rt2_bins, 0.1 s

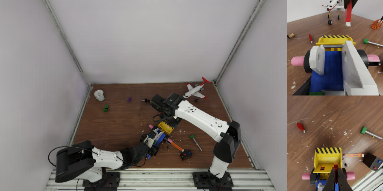R 264 -95 183, 24 -21 -95, -67 -75 0, 7. L 196 -3 99, 69 -62 -37, -67 -74 0, 72. Camera -110 37 879, 64 3 -77, 1 -100 -4

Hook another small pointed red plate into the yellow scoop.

0 131 131 124 129 129 128 254 127 127 129 128 127 127 84
